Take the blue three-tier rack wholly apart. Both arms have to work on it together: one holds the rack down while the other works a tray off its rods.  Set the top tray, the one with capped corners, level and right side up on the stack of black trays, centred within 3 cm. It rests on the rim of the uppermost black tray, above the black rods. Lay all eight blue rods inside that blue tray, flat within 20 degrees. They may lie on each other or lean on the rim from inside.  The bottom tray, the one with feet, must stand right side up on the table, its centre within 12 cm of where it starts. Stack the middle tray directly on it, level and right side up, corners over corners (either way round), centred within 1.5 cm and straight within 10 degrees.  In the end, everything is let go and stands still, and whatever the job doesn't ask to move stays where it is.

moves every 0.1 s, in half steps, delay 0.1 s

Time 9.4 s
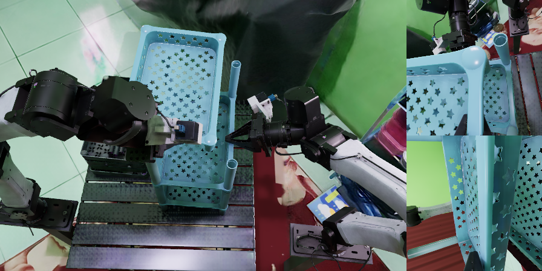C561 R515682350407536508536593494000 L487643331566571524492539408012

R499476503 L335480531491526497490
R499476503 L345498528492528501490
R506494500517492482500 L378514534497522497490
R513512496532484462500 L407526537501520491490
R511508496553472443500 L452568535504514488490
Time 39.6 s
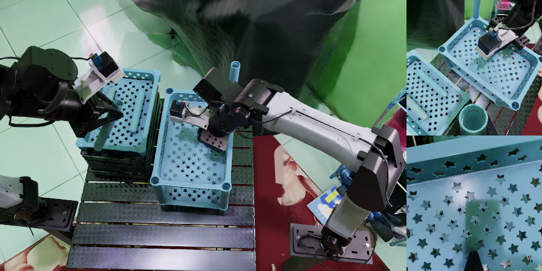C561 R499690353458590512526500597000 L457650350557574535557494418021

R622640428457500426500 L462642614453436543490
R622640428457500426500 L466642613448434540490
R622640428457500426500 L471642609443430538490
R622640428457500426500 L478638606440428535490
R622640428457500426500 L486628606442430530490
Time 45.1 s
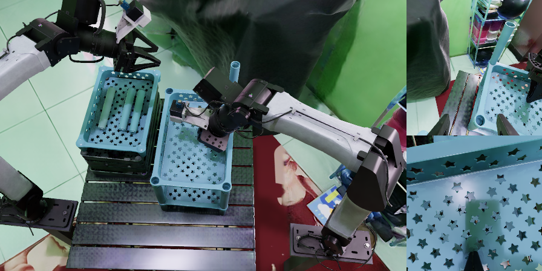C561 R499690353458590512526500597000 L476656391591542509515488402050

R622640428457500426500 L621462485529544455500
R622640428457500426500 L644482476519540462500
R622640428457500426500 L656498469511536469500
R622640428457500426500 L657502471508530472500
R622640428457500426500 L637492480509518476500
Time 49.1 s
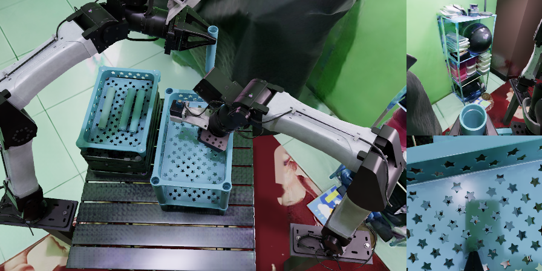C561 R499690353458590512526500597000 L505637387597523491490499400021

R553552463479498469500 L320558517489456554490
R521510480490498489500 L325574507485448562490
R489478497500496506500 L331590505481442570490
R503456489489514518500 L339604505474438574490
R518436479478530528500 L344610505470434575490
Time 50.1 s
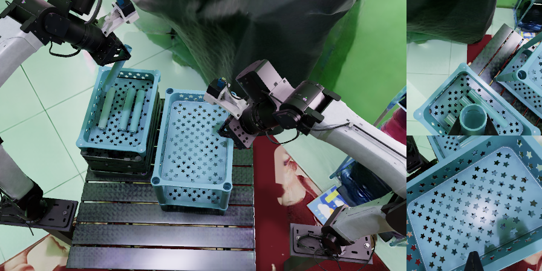C561 R513675349441579516554524581000 L452664398546583532563496422021

R591498457439556556500 L432602485451412535490
R570504469441548564500 L449612481446412533490
R548504480446542573500 L457612478445410531490
R518524496451530580500 L464604480448418528490
R497540509456522584500 L471590482454424526490
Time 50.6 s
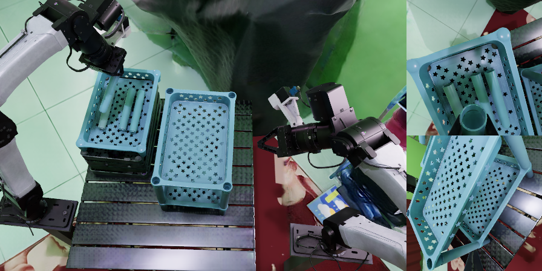C561 R534680344425563520566566537000 L444684398514597521593494463021

R482566510457516580500 L478580484458448520490
R478578509460512576500 L482578485461468517490
R484576497465508554500 L481562481468484513490
R493568492471506533500 L479544482476490510490
R493518498490500522500 L479520480484494508490
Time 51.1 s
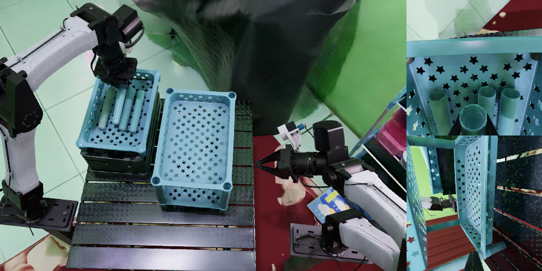C561 R536707343411543516542590493000 L444700399502600503599498486021

R492488503504498518500 L480508477487496506490
R493472504509496514500 L480506477487496506490
R494474502508496512500 L480506477487496506490
R496480499507496508500 L480506477487496506490
R497482499507496508500 L480506477487496506490
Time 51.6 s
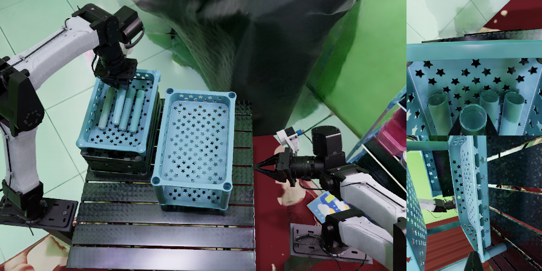C561 R535710343409539516537592489000 L444701400502600502599499487020

R497486497504496507500 L482506478489496506490
R499492496502496506500 L485506482491496505490
R499498496 L491504486493498504490
L495502491
L497500497
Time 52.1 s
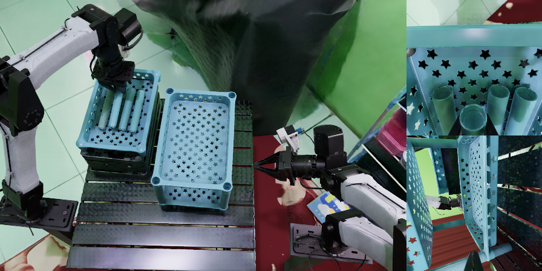C561 R535707343407535516534594492000 L442702397499600497599501488020

hold
hold
hold
L501500502502500499514
L501500502502500499510
L497472503509510501509
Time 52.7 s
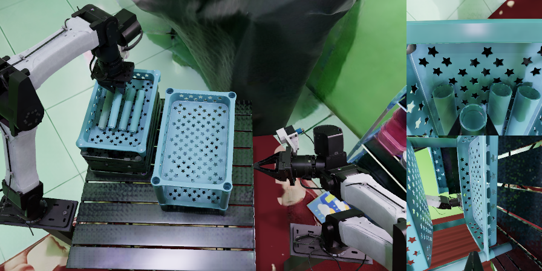C561 R535707343407535515534594492000 L441702396499600496599501489026

L494442508520518502500
L511412490531540498500
L527384474545560496500
L548382436549578494500
L559400411545588496500
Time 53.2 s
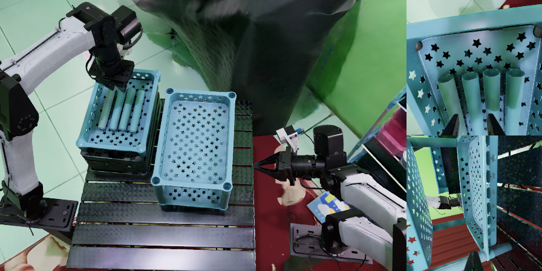C561 R535707343407535515534594492000 L443693394499600507596503472031

L559430398540590501500
L560446402537588503500
L561448404539588502505
L563440405540588499505
L563436405541590497505
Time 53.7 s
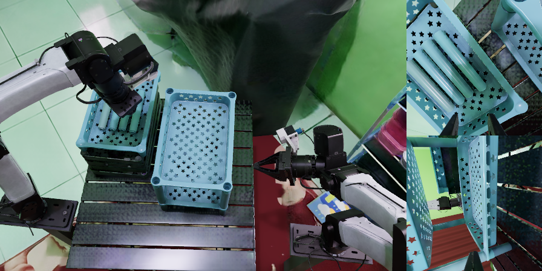C561 R535707343407535515534594492000 L455682369507597523565512425033

L565434405541590497500
L565438405539588498500
L567438402539586496500
L578438405535574491500
L587436408531564486500
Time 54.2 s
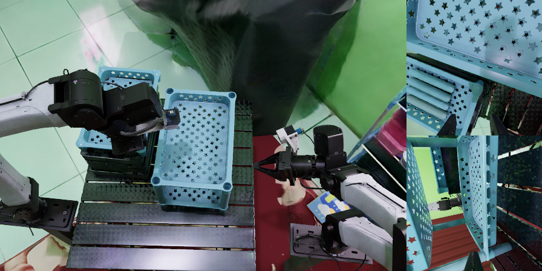C561 R535707343407535515534594492000 L467675346521593531513528405036

L612460419522542484500
L632490427515524489500
L627510443510512492500
L611510455506506492500
L566492476504502488500
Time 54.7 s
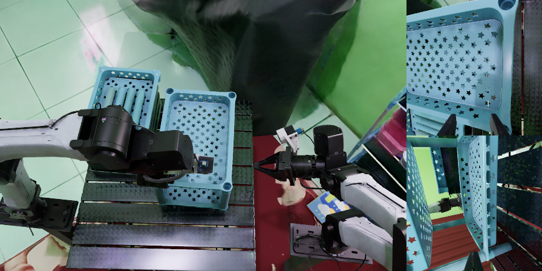C561 R535708343407535515534594492000 L487674328531590532489536407036

L535476492504500486500
L515472499504498488500
L515472499504500486500
L513474500504500488500
L513478500503500489500
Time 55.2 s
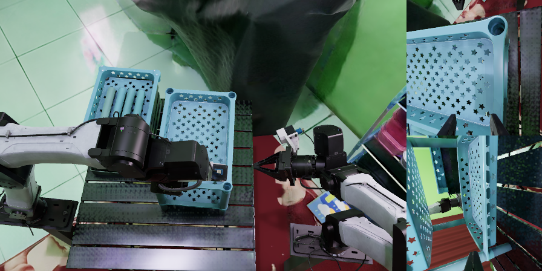C561 R535708343407535515534594492000 L492675327532589532489537408036

L512478498503500489500
L512480498501500489500
L510484499501500491500
L506488500
L502492499
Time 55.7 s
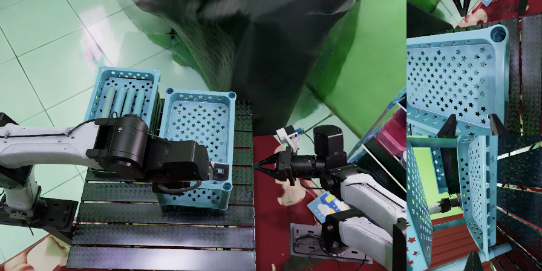C561 R535708343407535515534594492000 L493673326535588533490539408036

L500494500
L497494499
L497496499
L498496501
L498496501
hold
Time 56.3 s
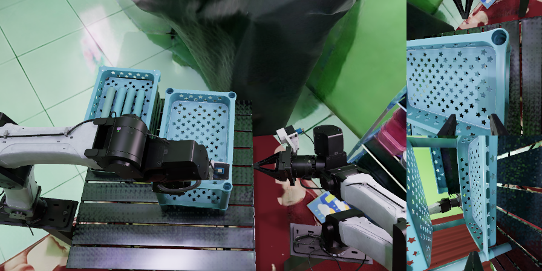C561 R535708343407535515534594492000 L494672326536587533491539408036

hold
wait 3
R484488522507508502500 L511514490499498496500
R468478544515516506500 L527526479497498491500
R438480548516516510500 L534550468497500491500
R416482547516514511500 L534570463498502494500
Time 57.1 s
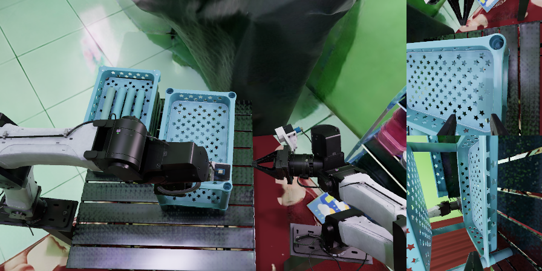C561 R532708345408535518534594492000 L495673325538586533492538408036

R408492535512508511500 L527578480499502498500
R411496530512506511500 L521574499502500499500
R434512518506504506500 L508560512503498501500
R453524509501500504500 L499544515501498504500
R477518508500502500500 L499524515
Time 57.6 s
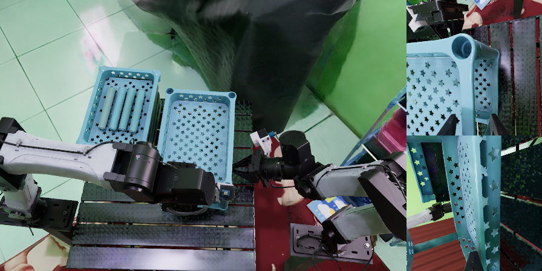C561 R518717345409539515537592490000 L497687321537587532490538408036

R494522502494504496500 L498512513
R508538491485506488500 L499510509501500502463
R516554486479506482500 L496512508501500504463
R515552487479506482500 L496514506501500504484
R515552487479506482500 L496516501499502504488
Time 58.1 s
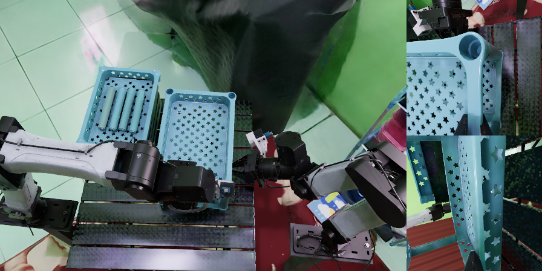C561 R516718346408537515536593491000 L498687323537587533492539408013

R515552487479506482500 L496512501503502503488
R515550487479506482500 L496508501506502504488
R515550487479506482500 L497506503508502504490
R515550487479506482500 L499504503509500503490
R515550487480506484500 L497488505509500503490
R515550487480506484500 L498472507508500504490
R515550487480506484500 L497458505508500504490
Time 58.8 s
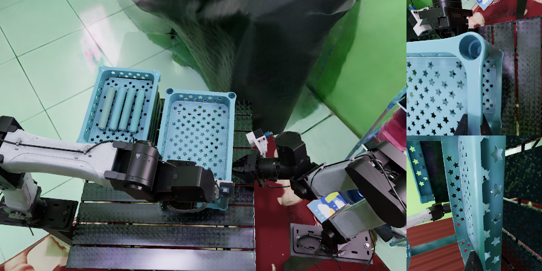C561 R516718346408537515536593491000 L497687323537587533491539408013

R516550486479508482500 L500444506507500502490
R516550486479508482500 L501436508506498500490
R516552486479508482500 L499440509507498502490
R516550486479508482500 L497470509508500506490
R516550486479506482500 L494504508508500512490
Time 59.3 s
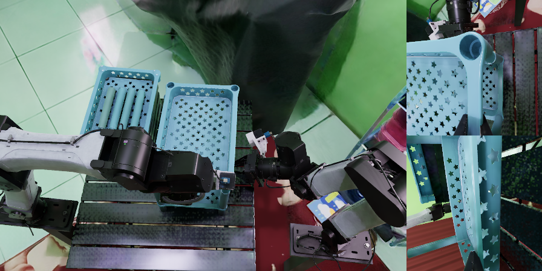C561 R516718346408537515536593492000 L498674322541585532493538408013

R516550486479506482500 L494524506509500514490
R516548486480506484500 L499522504508500512490
R516548486480506484500 L502516506507500508490
R516548486480506484500 L504516507507500508490
R516548486480506484500 L504512505506500506490
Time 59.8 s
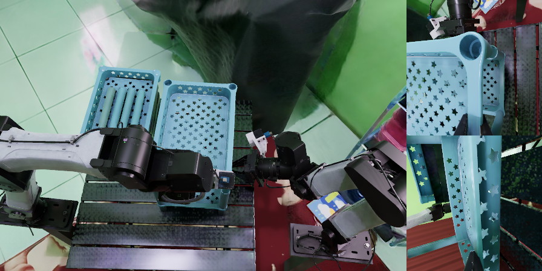C561 R516718346408537515536593491000 L497675323538587533492539408013

R516548486480506484500 L503504503
R516548486479506482500 L501496502
R515548487480506484500 L500494500
R516548486480506484500
R516548486480506484500
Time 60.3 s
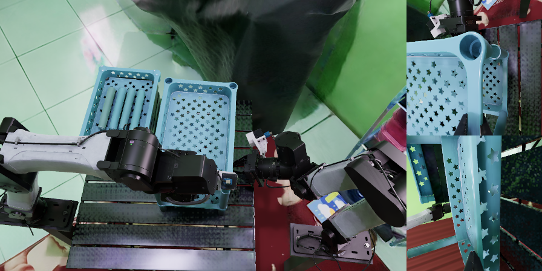C561 R516718346408537515536593491000 L497676324536586535491541409013

R516548486480506484500
R510528492485506488500 L499498479499526496490
R503508497494504494500 L498494461498550494490
R497490503499502498500 L469490439496578495490
R492474507503500503500 L447472423493598492490
R490474508504500505500 L427464414490606489490
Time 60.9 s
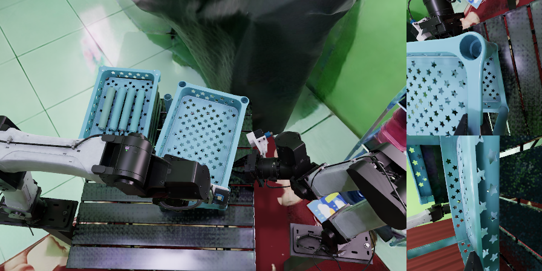C561 R516718346409538515537592490000 L493680320538588528468541414013

R490474508504500505500 L420466413490608489490
R490474508506500506500 L420478413491606492490
R488476508506498506500 L418488411490606495490
R488474508506498506500 L416492412489606497490
R488474508506498506500 L412492413489606497490
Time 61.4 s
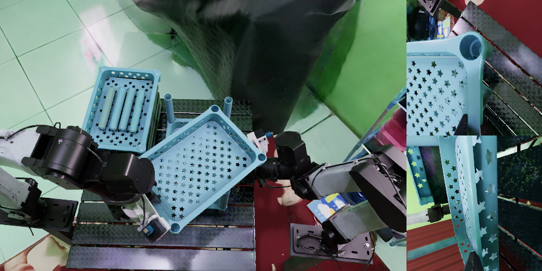C561 R517718346409539516538592489000 L475676307545589500424538447013

R497500499514488485500 L410488414488606496490
R509524489522478463500 L405490416486604496490
R511524490539466447500 L420496419487594494490
R514522491552458434500 L435500425486584490490
R510506499560454434500 L469538439486556484490
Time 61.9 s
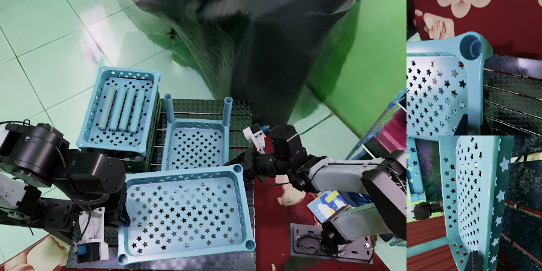C561 R515717347414549514550586505000 L461676296538589474408538497013

R506496506565452434500 L496572455485532480490
R503496508564450439500 L513608470483512480490
R499498509563446441500 L532618475482502477490
R492510509560442444500 L536624475482500477490
R486522509556438446500 L535624478482498477490
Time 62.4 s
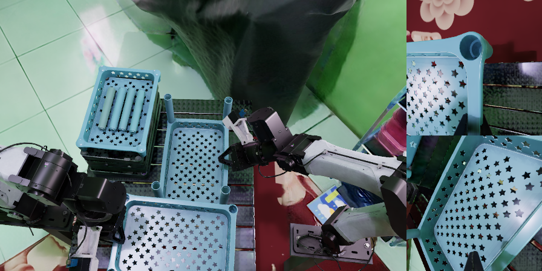C561 R511711350430569515565555552000 L456700292532589469408537511013

R481536506550434448500 L528612482483496480490
R477540506548430448500 L522606484483496487490
R472544509543428452500 L515582487485496492490
R466546511542426455500 L509564489486496496490
R464546512535438465500 L505536490488496496490
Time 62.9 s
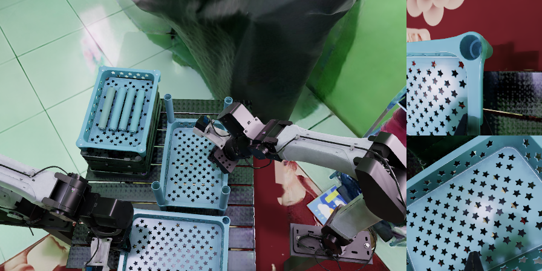C561 R504716351447584513547516587000 L454726293533589469408537509013

R463548510529448472500 L491530492489496504490
R479548501513470483500 L485522494489496506490
R491550497503486491500 L484518495490498508490
R543572471487494475500 L482516496490498509490
R586598448475498458500 L479516494490498509490
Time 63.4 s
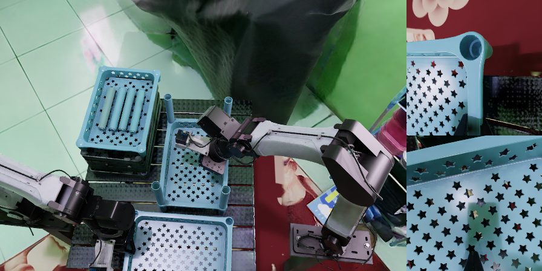C561 R499724352456589512527500596000 L456729292536587468409541509013

R628628422465498438500 L479516494490498509490
R655646407458500423500 L477514495490498509490
R651642408457500428500 L479512494491498511490
R649638409457500428500 L479510494493498511490
R644628412460500431500 L480510496495498510490
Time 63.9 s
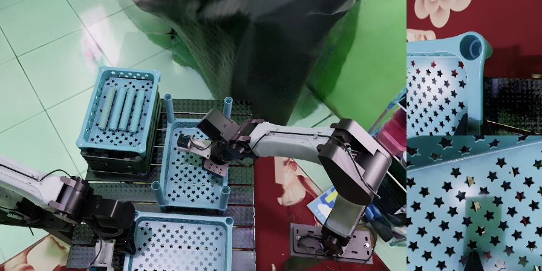C561 R502726351460591510526501596000 L457729292537586466409541507013

R644628412460500431500 L482510497499500509490
R644628412460500431500 L483510499501500508490
R644628412460500431500 L484508501501502508490
R644628412460500431500 L484508501501502508490
R644628412460500431500 L484508501501502508490
R644628412460500431500 L485508501500502506490
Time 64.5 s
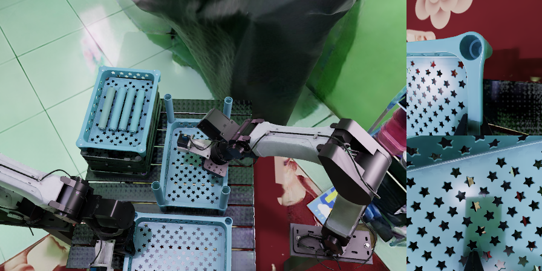C561 R502726351460591510526501596000 L456730292536586464409541505013

R644626412461500433500 L488508502
R644628412461500433500 L491506503
R644628412460500431500 L494504502
R644628412460500431500 L497502503
R644626412461500433500
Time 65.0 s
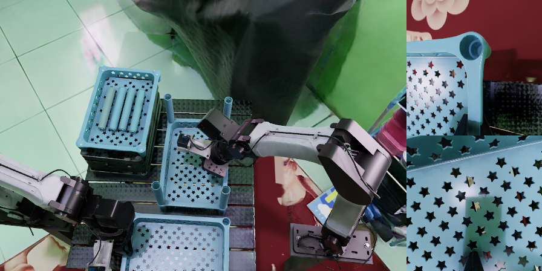C561 R502726351460591510526501596000 L454730291534587464408538506013

R644628412461500433500
R644628412461500433500
R644628412460500431500
R644628412461500433500 L503500501502500499522
R644626412461500433500 L503500501502500499522
R644628412460500431500 L506498500501498497518
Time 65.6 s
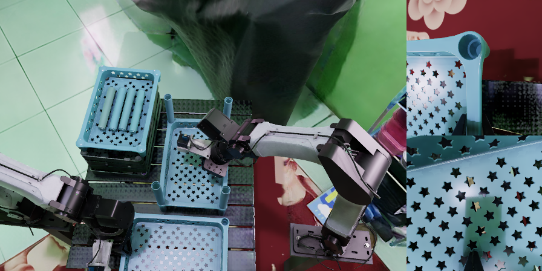C561 R502726351460591510526501596000 L452732292530589464406534506024

R644628412460500431500 L530482494499500485500
R644628412461500433500 L536466494498498482500
R644626412461500433500 L536454494498498482500
R644628412461500433500 L538414494498498482500
R644628412460500431500 L544376492498498480500
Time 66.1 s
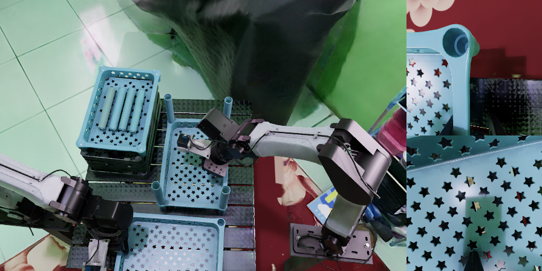C561 R502726351460591510526501596000 L448733293524591466404528507033

R644628412461500433500 L545358496487472481500
R644628412461500433500 L535368503479446488500
R644628412461500433500 L518396515470414497500
R644628412461500433500 L518410523463392504500
R644628412460500431500 L526410527461386498500
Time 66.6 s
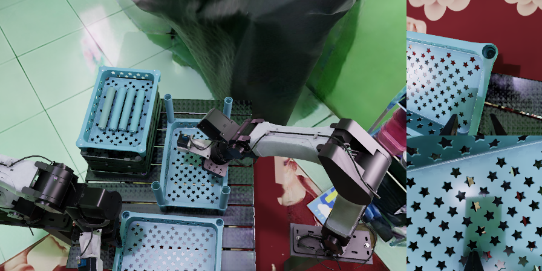C561 R502726351460591510526501596000 L447716294530589465405525481033

R644626412461500433500 L530410528462386494500
R644628412461500433500 L533406529465390489500
R644628412461500433500 L533404529466392486500
R644628412461500433500 L540396527465398478500
R644628412461500433500 L547384527465402470500
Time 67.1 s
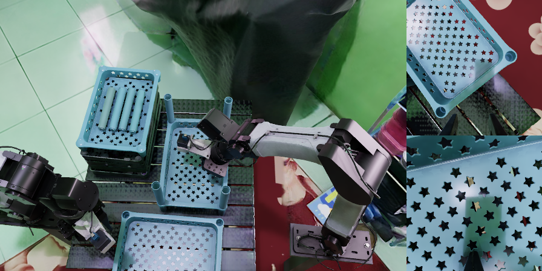C561 R502726351460591510526501596000 L443707299542587475436509424033

R644628412461500433500 L560376535465414451500
R644628412460500431500 L571368544466424435500
R644628412461500433500 L582360563470434411511
R644628412461500433500 L592356579475442392511
R644628412460500431500 L591358596481446378514
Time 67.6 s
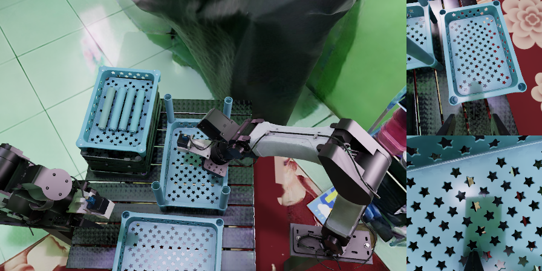C561 R502726351460591510526501596000 L446696307566574486477502403041

R644628412461500433500 L591342603488450367508
R644628412461500433500 L605368577494466367505
R644628412461500433500 L616386550498478368500
R644628412461500433500 L620416526503490400500
R644628412461500433500 L625444522503492427500
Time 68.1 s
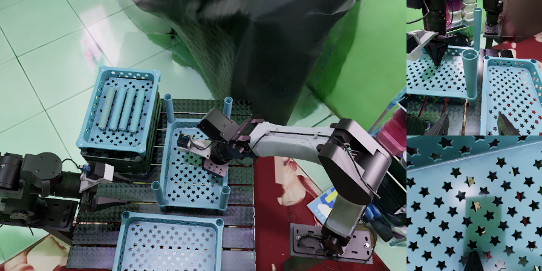C561 R502726351460591510526501596000 L458695321592539502502501400051

R644628412461500433500 L610456520503492444500
R644628412461500433500 L593458520503492457500
R644628412460500431500 L568426515504494454500
R644628412460500431500 L548384511503496446500
R644626412461500433500 L541362510504496442500
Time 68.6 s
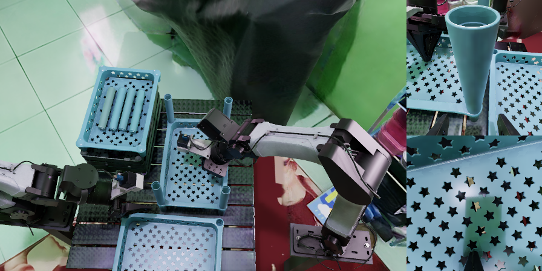C561 R502726351460591510526501596000 L470710323591542504504501400051

R644626412461500433500 L532380508504496448500
R644628412461500433500 L528390508504496454500
R644628412461500433500 L526396508503496457500
R644628412461500433500 L523406507502496461500
R644628412461500433500 L521418506504496467500
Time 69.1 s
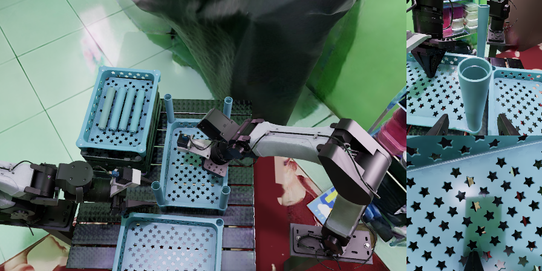C561 R502726351460591510526501596000 L472703323595531504504501400051

R644628412460500431500 L518432504501498472500
R644628412460500431500 L514446504501498478500
R644628412461500433500 L509460503501498485500
R644626412461500433500 L505476503501498491500
R644626412461500433500 L503490501
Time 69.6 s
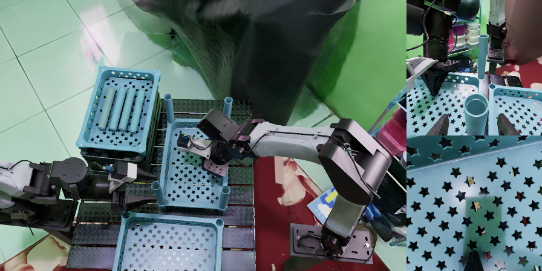C561 R502726351460591510526501596000 L474694323598520506506501400052

R644628412460500431500
R644628412461500433500 L499504498
R644628412461500433500 L499506498
R644628412461500433500 L499508498
R644628412461500433500 L499508498
R644628412461500433500 L499508498
R644628412461500433500 L500508500
R644626412461500433500 L500508500
R644628412461500433500 L500508500
R644628412460500431500 L499506498
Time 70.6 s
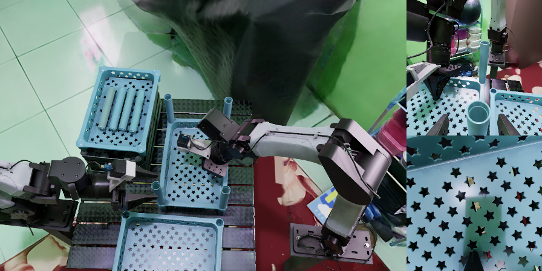C561 R502726351460591510526501596000 L474693324598518507507501400052

R644628412460500431500 L500504500
R644628412461500433500 L498504501
R644626412461500433500 L498504501
R644628412461500433500 L506504498500502500460
R644628412461500433500 L513504496500502500460
R644628412461500433500 L511500496500502500466
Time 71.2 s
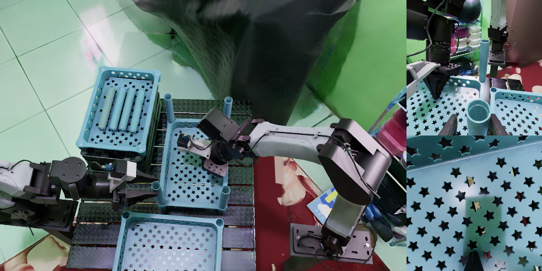C561 R502726351460591510526501596000 L475694324598519507507501400028

R644628412461500433500 L508496497499500498479
R644628412461500433500 L504468499500500487479
R644628412461500433500 L506440500501500477479
R644628412461500433500 L508412499501500466490
R644628412461500433500 L510386499500500456490
R644628412461500433500 L513358500501500445490
R644628412461500433500 L513330500501500434490
R644628412461500433500 L496364506496496482490
R644628412461500433500 L479398513494490532490
R644628412460500431500 L452400541485476549490
